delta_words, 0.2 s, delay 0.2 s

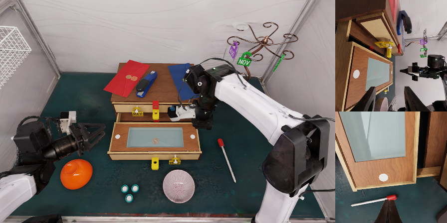R 129 550 357, -2 100 5, 9 -4 100, 0. L -208 525 315, 73 24 64, 29 -96 2, 40. Camera 688, 3 79 61, 100 -3 0

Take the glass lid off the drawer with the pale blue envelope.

R left 6 up 3 away 4 tipnear 1 ccw 6 tipleft 3 L right 5 down 3 near 5 cw 1 open 1
